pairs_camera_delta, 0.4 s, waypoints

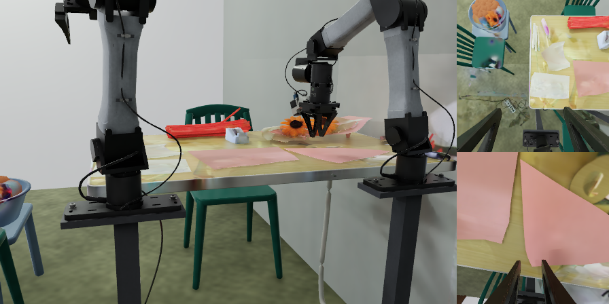R 256 -55 1148, -2 98 22, 86 -9 51, 33. L -310 -256 902, -16 73 66, 95 -6 30, 92. Camera 262, 1 -98 -22

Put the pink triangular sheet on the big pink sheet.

R: position x=-25 y=+16 z=+13 rotation rx=-1.1 ry=-0.8 rz=-1.2 grip=-1
